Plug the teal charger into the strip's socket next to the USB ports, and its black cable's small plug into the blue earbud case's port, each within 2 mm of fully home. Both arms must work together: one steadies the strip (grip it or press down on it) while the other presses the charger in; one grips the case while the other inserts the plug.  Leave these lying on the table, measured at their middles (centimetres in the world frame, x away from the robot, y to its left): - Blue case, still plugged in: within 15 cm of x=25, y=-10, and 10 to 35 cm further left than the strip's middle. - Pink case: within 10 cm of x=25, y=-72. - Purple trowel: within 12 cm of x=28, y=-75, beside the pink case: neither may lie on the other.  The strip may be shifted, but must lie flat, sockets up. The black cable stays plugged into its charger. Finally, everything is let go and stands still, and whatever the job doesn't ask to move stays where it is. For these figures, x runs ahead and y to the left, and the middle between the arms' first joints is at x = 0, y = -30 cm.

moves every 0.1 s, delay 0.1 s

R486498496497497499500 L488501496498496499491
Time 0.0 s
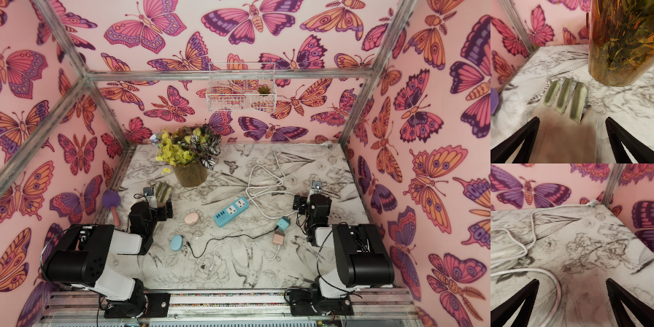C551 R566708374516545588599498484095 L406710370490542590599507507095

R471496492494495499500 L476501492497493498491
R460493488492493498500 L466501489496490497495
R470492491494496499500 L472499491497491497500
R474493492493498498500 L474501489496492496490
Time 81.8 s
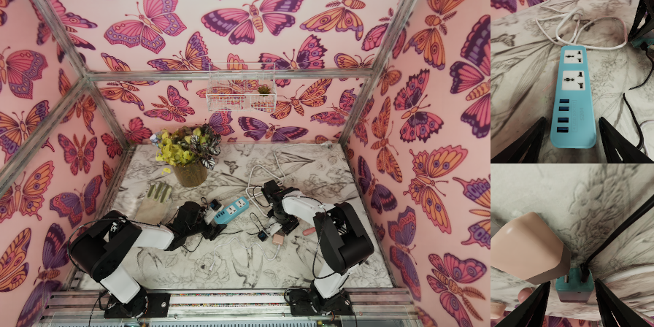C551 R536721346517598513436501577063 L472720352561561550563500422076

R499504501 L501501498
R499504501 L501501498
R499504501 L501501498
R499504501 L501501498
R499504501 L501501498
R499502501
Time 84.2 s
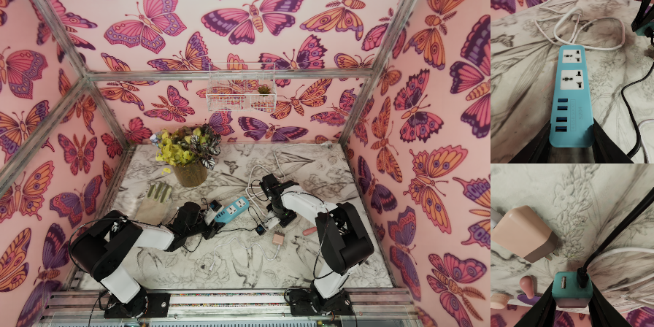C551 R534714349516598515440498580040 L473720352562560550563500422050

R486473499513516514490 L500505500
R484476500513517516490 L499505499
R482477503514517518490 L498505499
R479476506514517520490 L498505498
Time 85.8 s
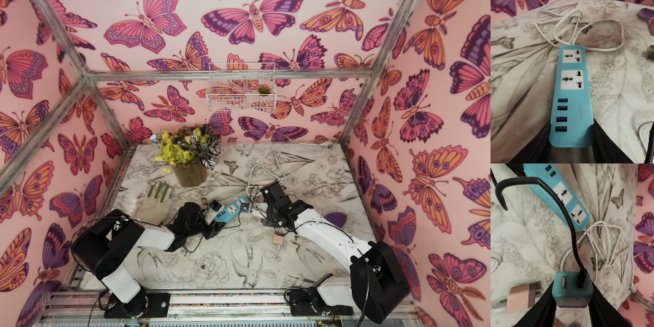C551 R516699352479583552517451585040 L473720352563559550562500422050

R466469515512512532490 L498505498
R466469516512512533490 L498505498
R465469516512511534490 L498505498
R464469515512510535490 L498505498
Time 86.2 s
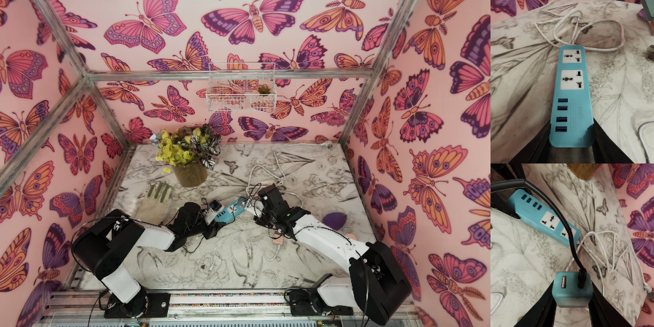C551 R509698354467573560542454578040 L473720352563559550562500422050

R464467516512510535490 L498505498
R463467516511509535490 L498505498
R464468517510509536490 L498505498
R465468517510508536490 L498505498
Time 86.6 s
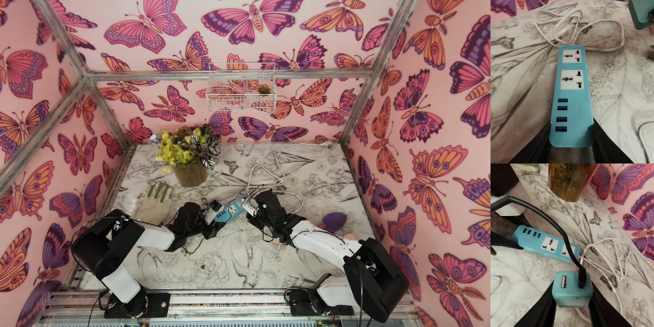C551 R502697355458562566558462572040 L473720352563559550562500422050

R466466516510507537490 L498505498
R465463516510506537490 L498505498
R465461515510506538490 L497505498
R465460515510505539490 L498505498
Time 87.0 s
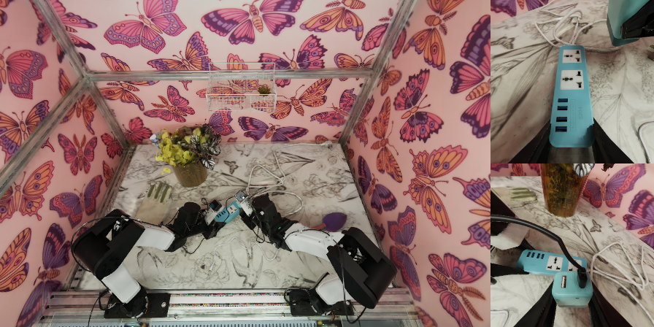C551 R494699358450549571572479566040 L473720352563559550562500422050

R466459514509504539490 L498505498
R474463512511502534490 L498505498
R481467510514501528490 L498505498
R487472507514500522490 L497505498
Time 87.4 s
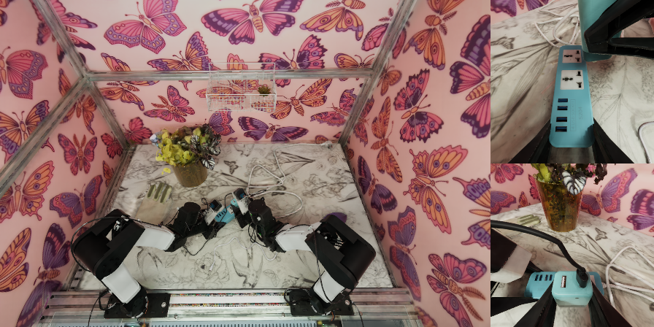C551 R488699361444537574578495562040 L473720352563559550562500422050

R489475505514499518490 L498505498
R490473504513499515490 L498505498
R491474503512499513490 L498505498
R492476502509499510490 L498505498
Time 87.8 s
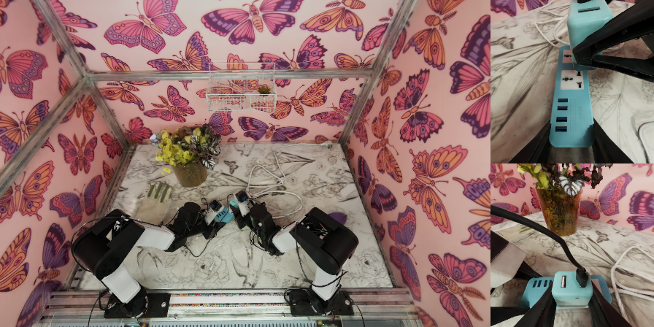C551 R486702362442529576579499561040 L473720352563559550562500422050

R494479501507499508490 L498505498
R494482500506499506490 L498505498
R495486499504499505490 L498505498
R495488499503499504490 L498505498
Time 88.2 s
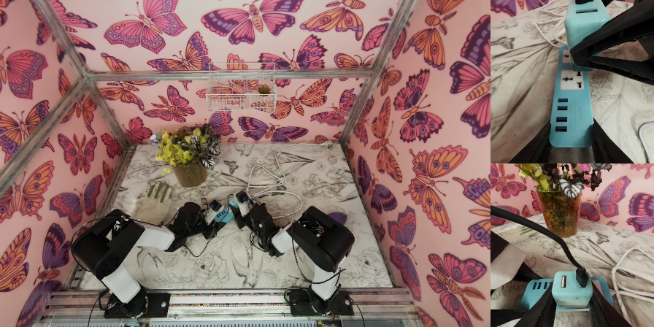C551 R486702362442527576579499561040 L473720352563559550562500422050

R495488499503498504490 L498505498
R495488499503498504490 L497505498
R495487499504498504490 L497505498
R495486500504499504490 L498505498
